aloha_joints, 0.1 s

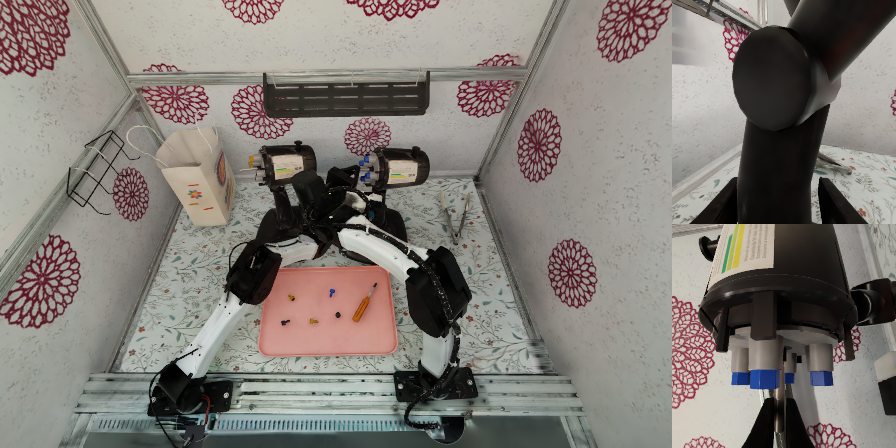R joints 40 104 88 -5 75 119, 439 -134 332, 82 -57 -6, 5 18 -98, 7. L joints -40 159 120 51 29 -5, 491 -213 152, 34 -92 19, -94 -35 -2, 53. Camera -159 -76 894, 61 0 -79, -5 -100 -3
[-0.695, 2.782, 2.092, 0.897, 0.505, -0.088, 0.57, 0.706, 1.817, 1.542, -0.082, 1.314, 2.072, 0.08]

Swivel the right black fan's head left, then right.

[-0.695, 2.782, 2.093, 0.897, 0.507, -0.088, 0.13, 0.643, 1.553, 1.352, -0.204, 0.830, 1.936, 0.00]
